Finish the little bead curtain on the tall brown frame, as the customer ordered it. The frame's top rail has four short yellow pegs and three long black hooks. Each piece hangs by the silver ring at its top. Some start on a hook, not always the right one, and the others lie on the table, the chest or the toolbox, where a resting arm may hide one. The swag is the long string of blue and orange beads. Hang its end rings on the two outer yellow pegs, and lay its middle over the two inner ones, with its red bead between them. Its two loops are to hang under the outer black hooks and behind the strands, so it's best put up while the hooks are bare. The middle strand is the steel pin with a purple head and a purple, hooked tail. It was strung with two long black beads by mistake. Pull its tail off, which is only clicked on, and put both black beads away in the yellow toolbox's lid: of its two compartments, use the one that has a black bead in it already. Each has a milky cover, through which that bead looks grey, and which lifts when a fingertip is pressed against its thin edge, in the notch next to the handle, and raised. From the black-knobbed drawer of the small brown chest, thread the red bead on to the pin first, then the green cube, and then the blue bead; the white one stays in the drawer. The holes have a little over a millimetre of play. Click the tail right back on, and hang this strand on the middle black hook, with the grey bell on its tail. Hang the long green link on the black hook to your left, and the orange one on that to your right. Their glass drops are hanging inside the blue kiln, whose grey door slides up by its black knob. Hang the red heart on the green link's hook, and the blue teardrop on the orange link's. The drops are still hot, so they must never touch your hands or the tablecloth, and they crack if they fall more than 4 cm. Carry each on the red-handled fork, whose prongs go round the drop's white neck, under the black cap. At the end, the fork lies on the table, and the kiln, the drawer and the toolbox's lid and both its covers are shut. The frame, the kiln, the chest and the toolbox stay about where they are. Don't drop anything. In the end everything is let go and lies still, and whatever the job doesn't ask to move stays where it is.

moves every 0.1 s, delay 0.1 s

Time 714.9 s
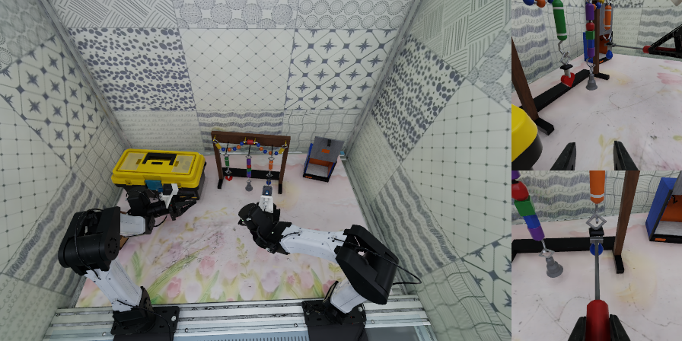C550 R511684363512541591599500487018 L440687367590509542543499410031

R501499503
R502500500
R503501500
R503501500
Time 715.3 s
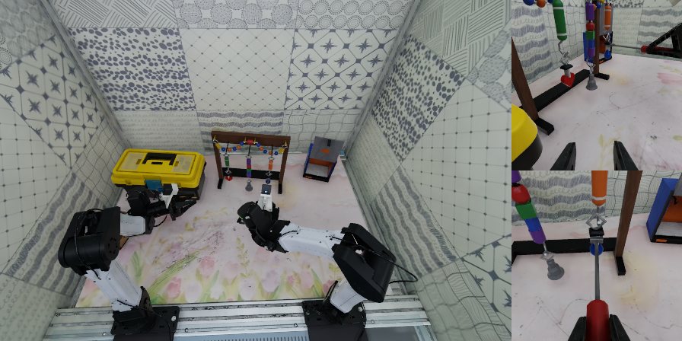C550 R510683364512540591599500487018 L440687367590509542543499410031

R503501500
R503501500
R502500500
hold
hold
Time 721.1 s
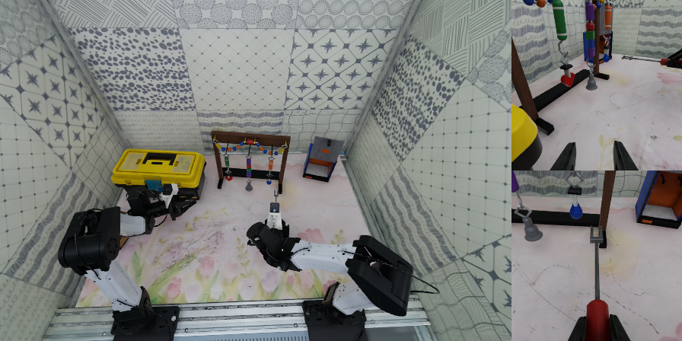C550 R521693351513544589599492489018 L440687367590509542543499410031

R528512503502503506490
R525514508501501506490
R524515513501500506490
R519513514501499506490
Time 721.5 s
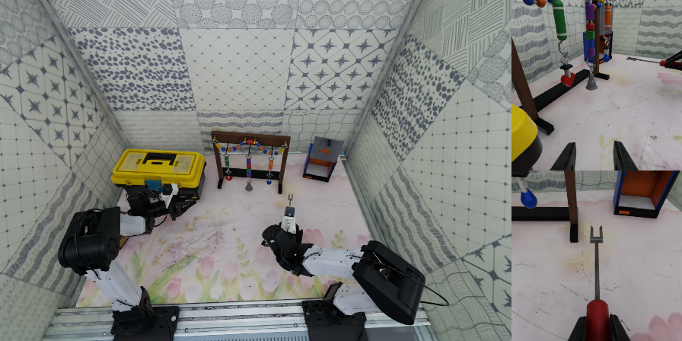C550 R534699351520544588598493482018 L440687367590509542543499410031

R515513521502498506490
R512514528502497506490
R511515529501498505490
R510515530502497505490
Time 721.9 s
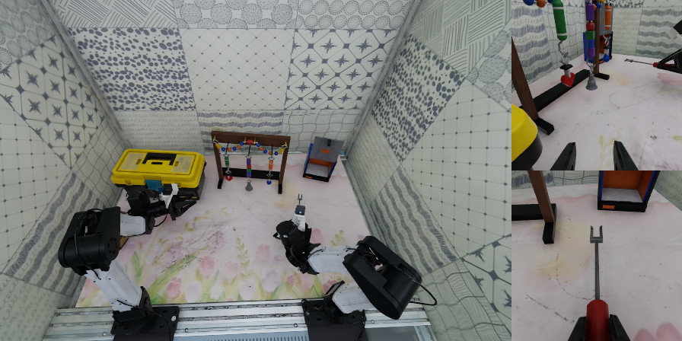C550 R544705356523545586597495476018 L440687367590509542543499410031

R506512531503496506490
R506512530503496506490
R502507526504495505490
R496505523505495505490
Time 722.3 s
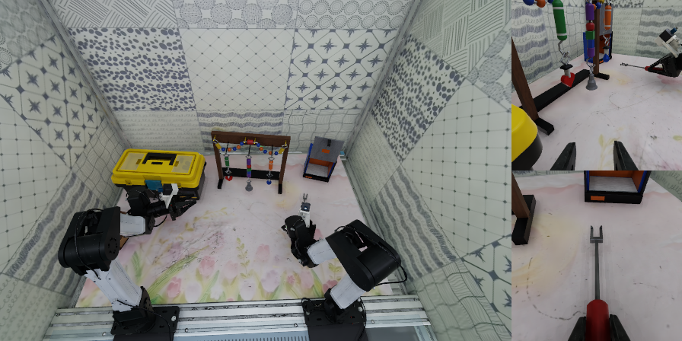C550 R551712362525548584596495474018 L440687367590509542543499410031

R493505520505495505490
R492506517505495505490
R493504516505496505490
R493502515505496504490
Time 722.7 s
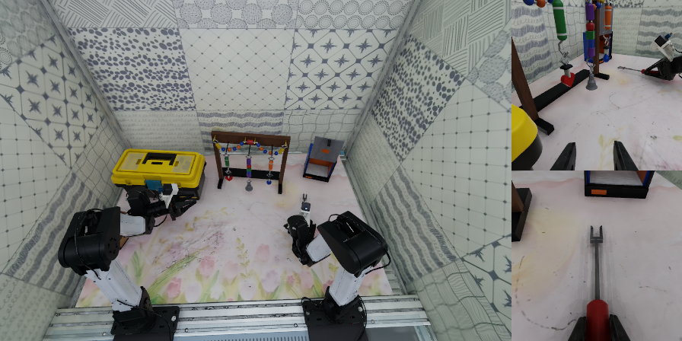C550 R551716364524548585597496475018 L440687367590509542543499410031

R493502514505497504490
R493503512504497504490
R494504512504497504490
R494503511503497503490
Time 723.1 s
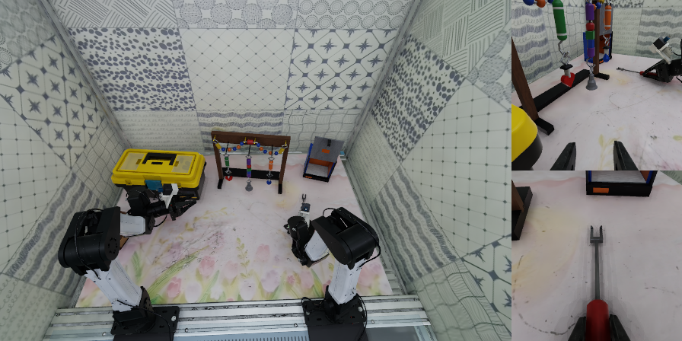C550 R551718365523546586597497476018 L440687367590509542543499410031

R494502510502497503490
R494501509502497503490
R495501508501497503490
R495501508501497503490
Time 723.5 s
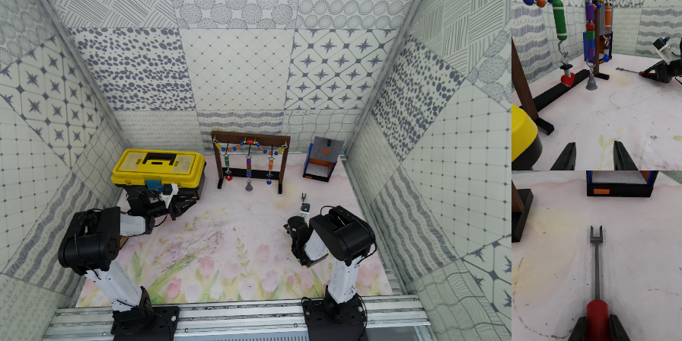C550 R551718366523545586597498476018 L440687367590509542543499410031

R495501508501497503490
R495501507501497502490
R496501504
R497501502
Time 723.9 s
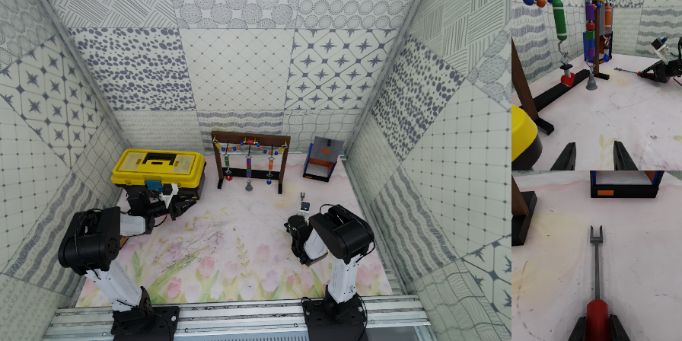C550 R550718368520545587597500478018 L440687367590509542543499410031

hold
hold
hold
R501501499500501500514
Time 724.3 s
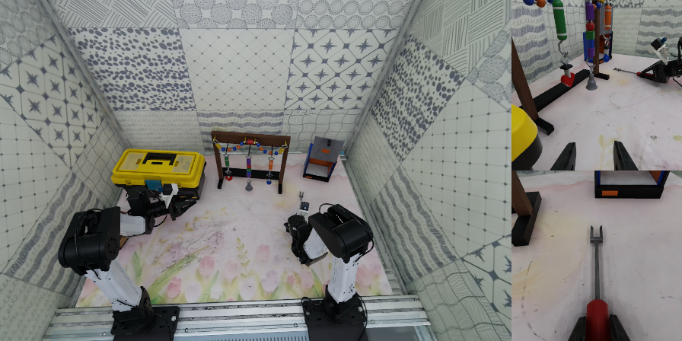C550 R549718368519545587598501479018 L440687367590509542543499410031

R501501499500501500512
R501500499500501500509
hold
hold
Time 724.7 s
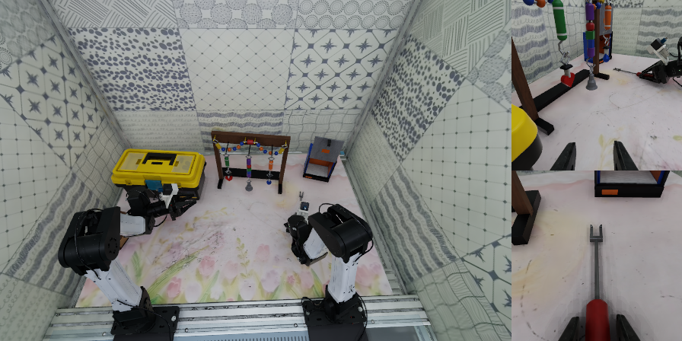C550 R549719368519545587598501479029 L440687367590509542543499410031

hold
R497493487500500500507
R493486474500500500507
R495487474
R503480486501502499500
R514478499500504498500
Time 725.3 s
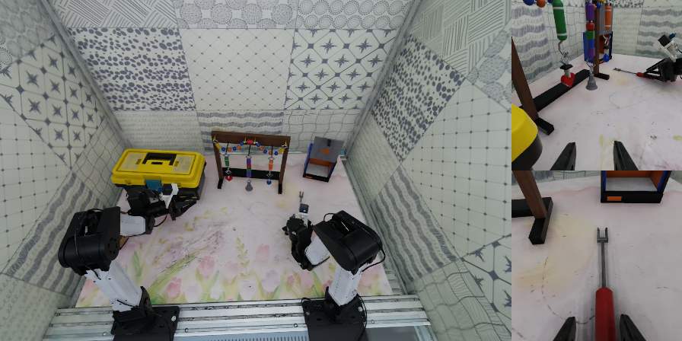C550 R547714363516543589598502481035 L440687367590509542543499410031

R522468512500504497500
R525459524501503497500
R523457533501501496500
R519460534499498496500
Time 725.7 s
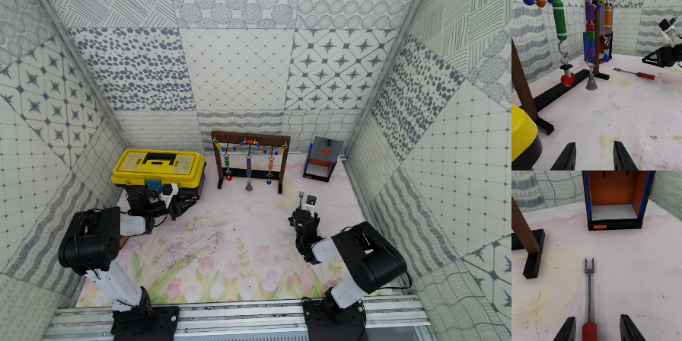C550 R554699371523536590596505474035 L440687367590509542543499410031

R518463533497497495500
R517462533498496495500
R516459533499496496500
R516457533500496496500
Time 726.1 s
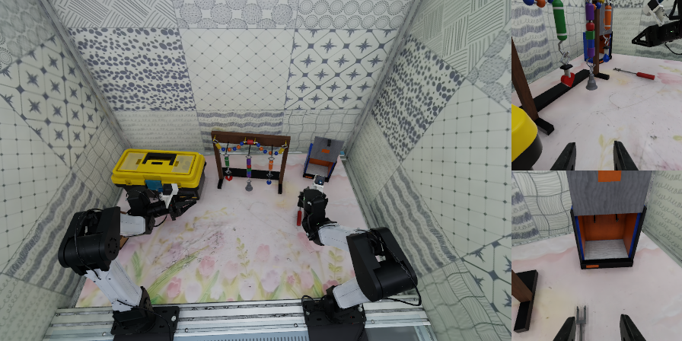C550 R560687382525534591596503472035 L440687367590509542543499410031

R516456534500496497500
R516455535500496497500
R516458535500496497500
R516463535498497497500
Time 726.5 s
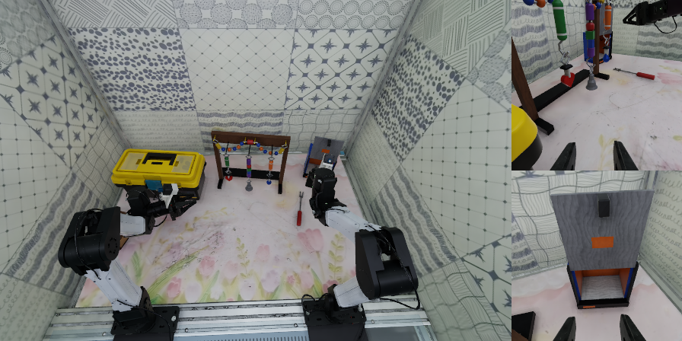C550 R567669395526527593596503472035 L440687367590509542543499410031

R517467535498497497500
R517466535498497497500
R510480523497497497500
R502494511496497498500
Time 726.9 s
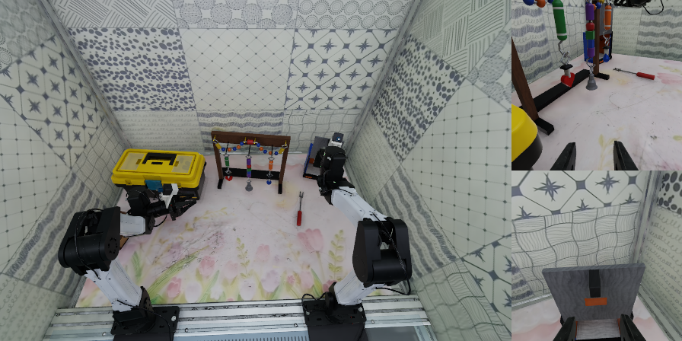C550 R574654407528523593596502471035 L440687367590509542543499410031

R496507501495497499500
R496510500495497499500
R497507501497497499500
R496505501497497499500
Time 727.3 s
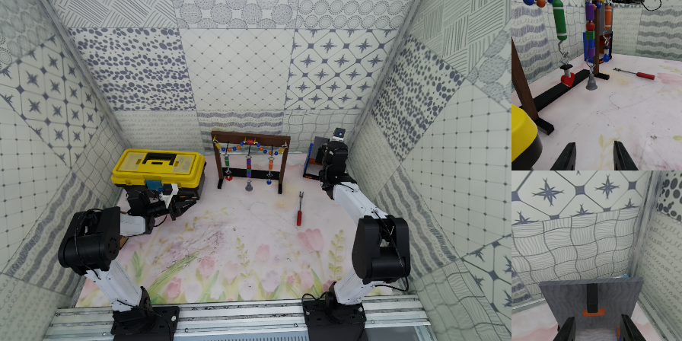C550 R574653409527524593596501471035 L440687367590509542543499410031

R497504501498498500500
R498502501
R499500501
hold
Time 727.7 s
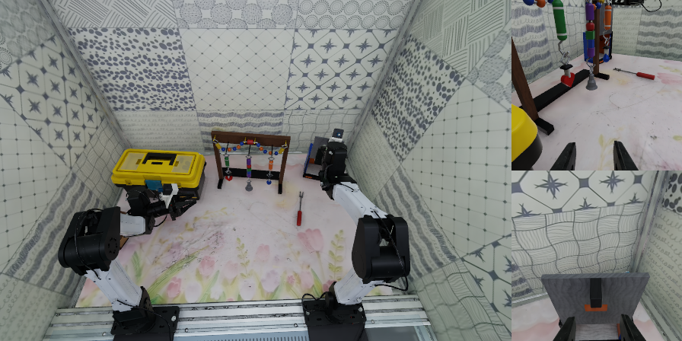C550 R574655409526527593596500473035 L440687367590509542543499410031

R500497500
R501497500
R501497500
R500497500
R501497500
R500497500
R501497500
R500497500
R500498500
hold
R502501507
R504502513
R505504516
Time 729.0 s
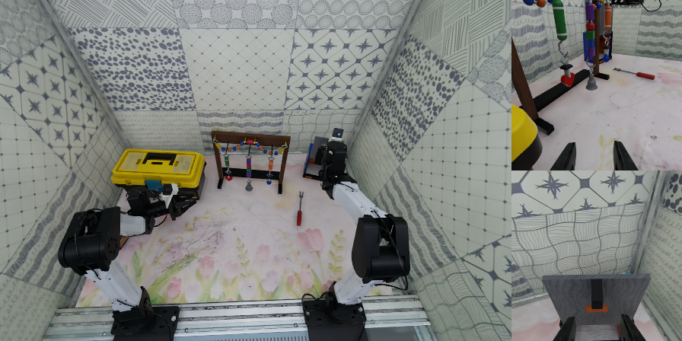C550 R574654410525526593596500474035 L440687367590509542543499410031

R506506513
R505506510500499500500
R504503510
R503502511
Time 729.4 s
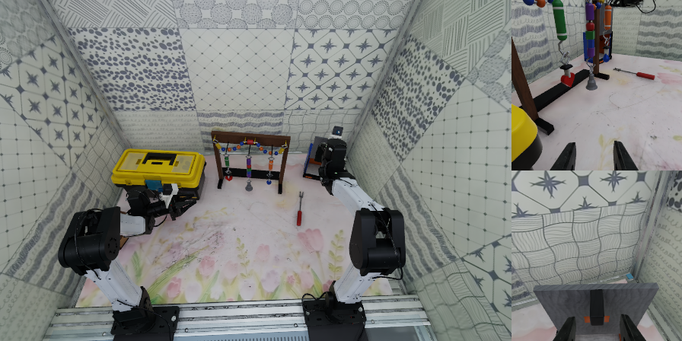C550 R575656413525527593596500473035 L440687367590509542543499410031

R503502511
R503503510
R503503509
R503502506
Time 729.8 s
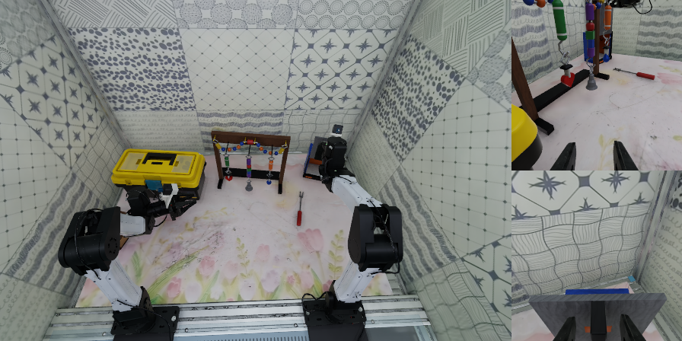C550 R575657416525527593597501474035 L440687367590509542543499410031

R502502504
R502501502
R502501502
R502501502500500499493
R502501502500500499493
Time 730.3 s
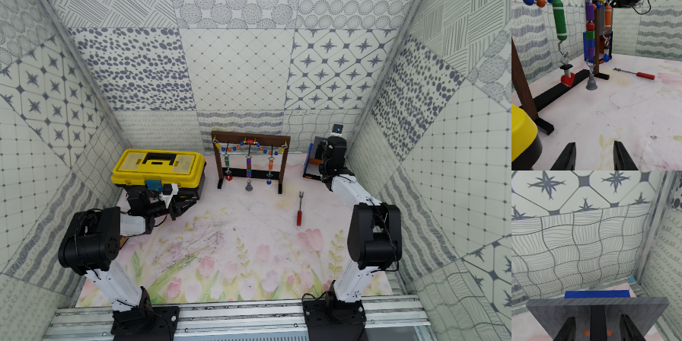C550 R576657417525527593597501474034 L440687367590509542543499410031

R501501502500500499486
R501501501500500499486
R500501501500500500486
R500500500500500500489
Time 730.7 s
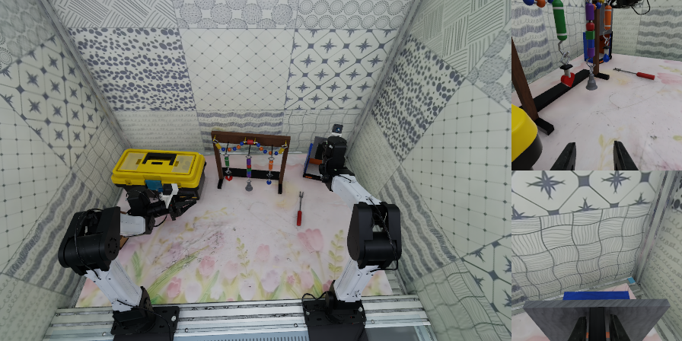C550 R576657418525527593597500474016 L440687367590509542543499410031

R500500500500500500491
R500500500500500500492
R500500500500500500495
R500500500500500500495
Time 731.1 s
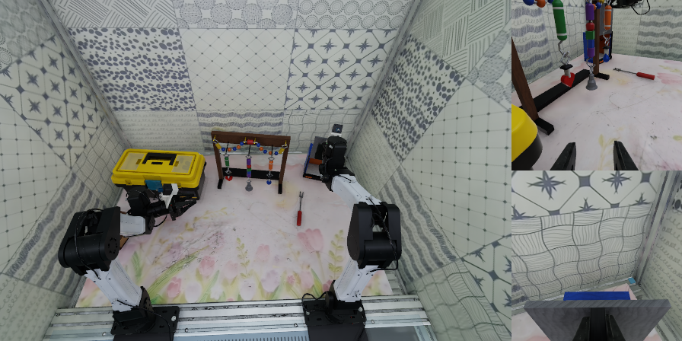C550 R576657418525527593597500475012 L440687367590509542543499410031

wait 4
R500513500
R500526500
R500539500
R500548501
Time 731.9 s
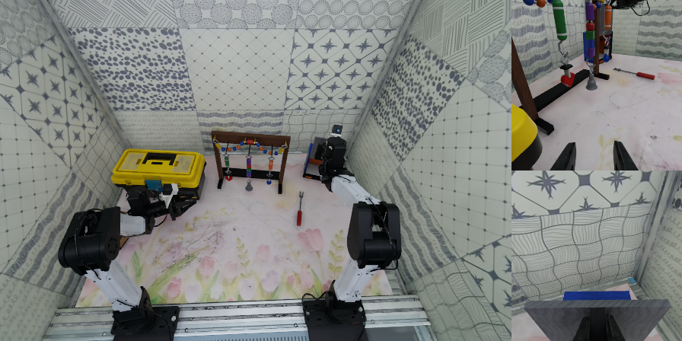C550 R576659418525526593597500475012 L440687367590509542543499410031

R500549501
R500546500
R500532499
R500528498
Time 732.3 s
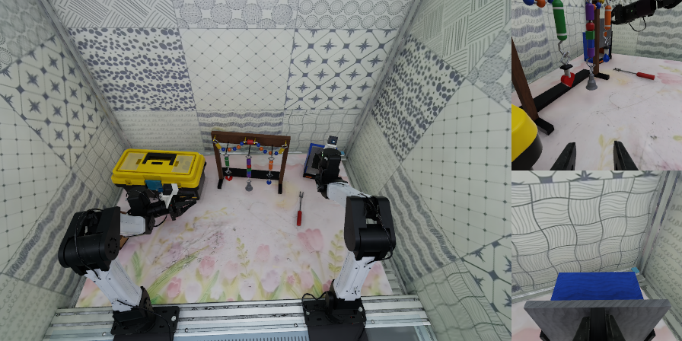C550 R576673418525527593597500474012 L440687367590509542543499410031

R500526498
R500528498
R500524497
R500520497
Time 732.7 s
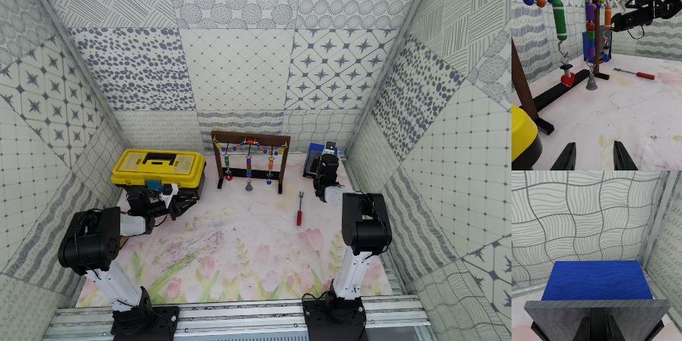C550 R576679419525526593597500475012 L440687367590509542543499410031

R500518497
R500518497
R500518497
R500517496
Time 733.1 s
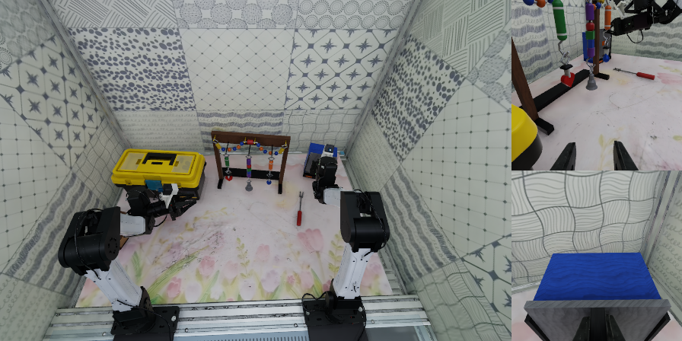C550 R576683419524526593597500475012 L440687367590509542543499410031

R500517496
R499517496
R499515496
R499511496
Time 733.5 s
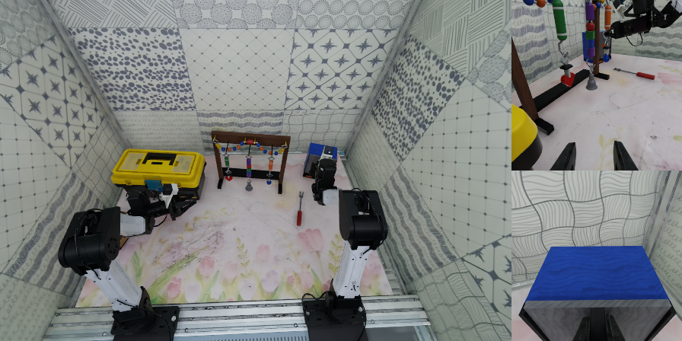C550 R576686419524526593597500475012 L440687367590509542543499410031

R499509496
R499508496
R499508496
R499508496
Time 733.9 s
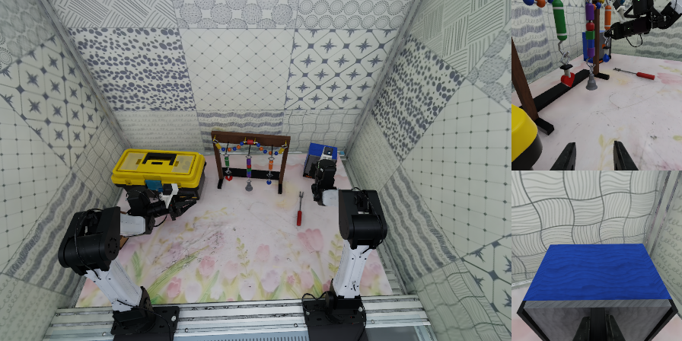C550 R576686419524526593597500475012 L440687367590509542543499410031

R499507496
R499506496
R499505497
R499505497
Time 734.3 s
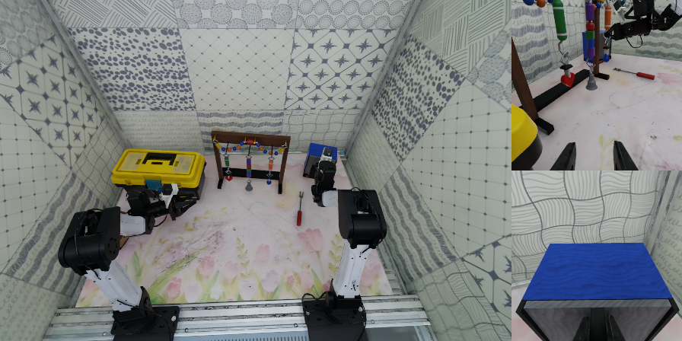C550 R576687418524525594597500475012 L440687367590509542543499410031

R500505498
R500505498
R500505498
R500505498
R500505498
R500505498
R500505498
R500505498
R500505498
R500505498
R500505498498500500515
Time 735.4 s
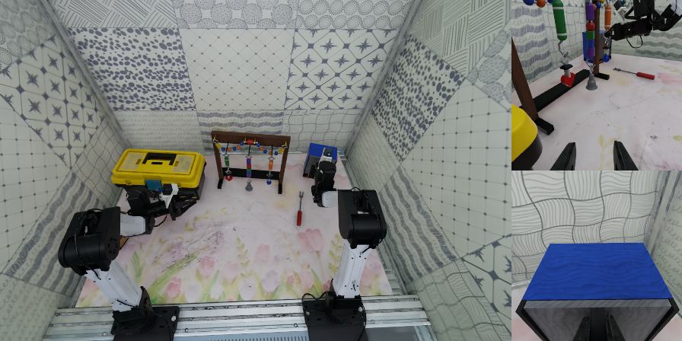C550 R576687418524524594597500475012 L440687367590509542543499410031

R500505498498500500515
R500502500499500500511
R500487506505500500500
R500481508507500500500
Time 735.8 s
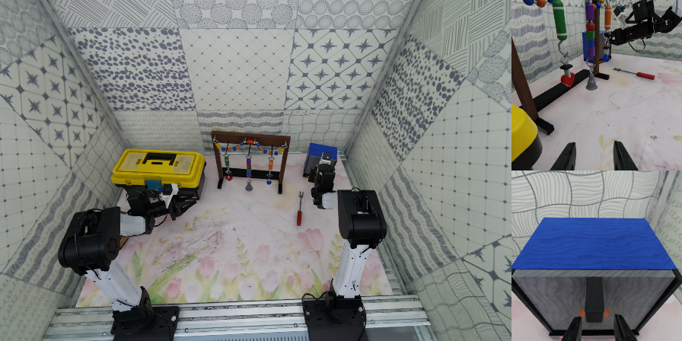C550 R576693416524532592597498475026 L440687367590509542543499410031

R500481508507500500500
R495477497507500500507
R491476485506500500507
R492480483504500500500
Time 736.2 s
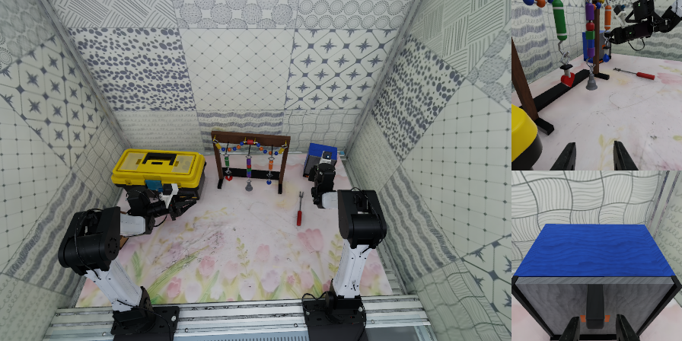C550 R576691416524530592597499475030 L440687367590509542543499410031

R491480477504501500512
R491482478504501500512
R492488476502501500507
R495489482
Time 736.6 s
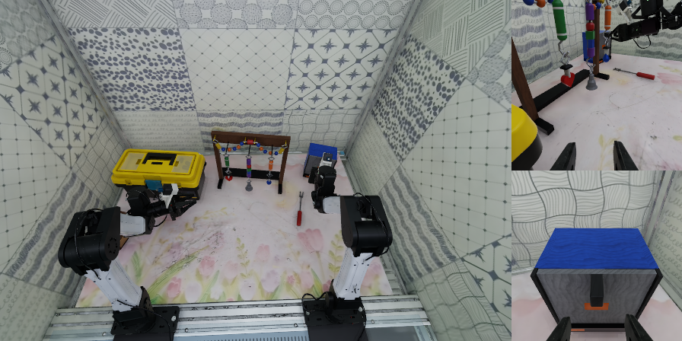C550 R574687410523528593597499476043 L440687367590509542543499410031

R496489485502502501517
R496491485502502501516
R495493484501501501509
R496494485
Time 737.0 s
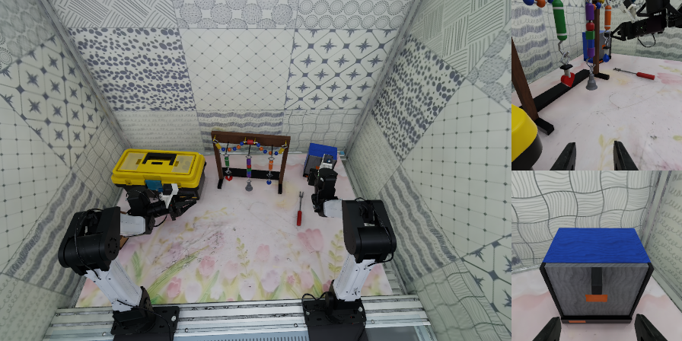C550 R573685406523527593597499476060 L440687367590509542543499410031

R496493486
R496494486
R495494486
R497495489
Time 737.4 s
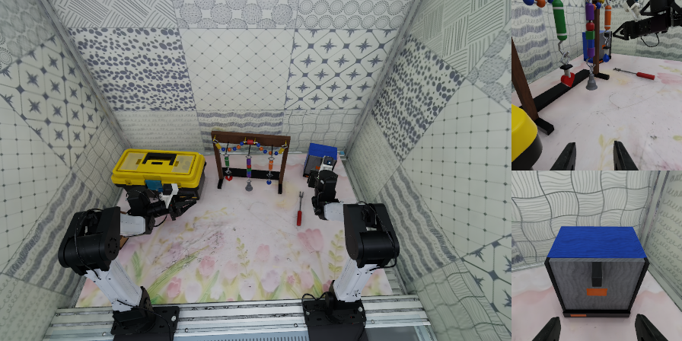C550 R572684403523527593597499476060 L440687367590509542543499410031

R498496492
R499498494
R499498494
R499498494
R499498494
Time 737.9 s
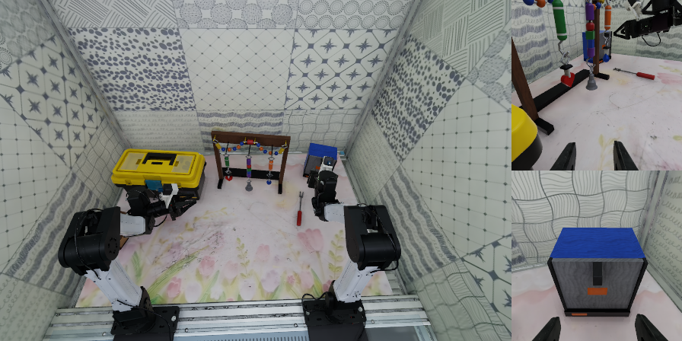C550 R572683402523527594597500476060 L440687367590509542543499410031

R499498494
R499499496
R500500498
hold
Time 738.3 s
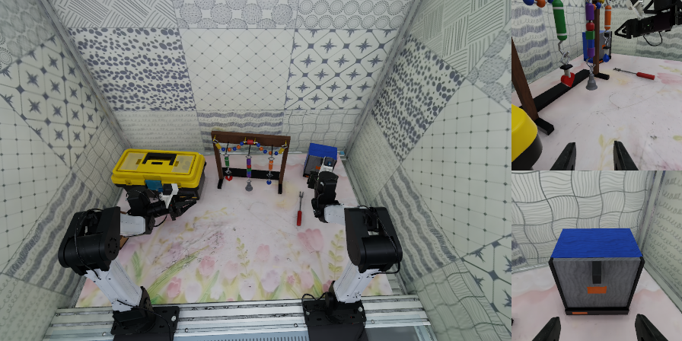C550 R572683401524526593597500475060 L440687367590509542543499410031

R500502500
R500502500
R500502500
R500502500
